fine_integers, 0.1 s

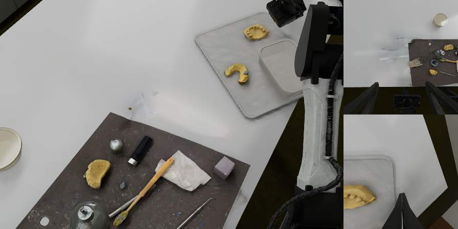R 263 -740 35, 6 -38 -92, -53 -80 29, 1. L 271 271 314, 47 2 -88, 4 -100 0, 94. Camera 119 76 776, 28 -44 -85, -84 -53 0
26341,-74002,3475,26729,-7539,2274,85,27050,27058,31354,-30387,-536,-7635,9398

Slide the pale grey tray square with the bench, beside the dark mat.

26344,-74355,2607,26518,-7638,2556,196,27041,27050,31369,-30387,-531,-7640,9400
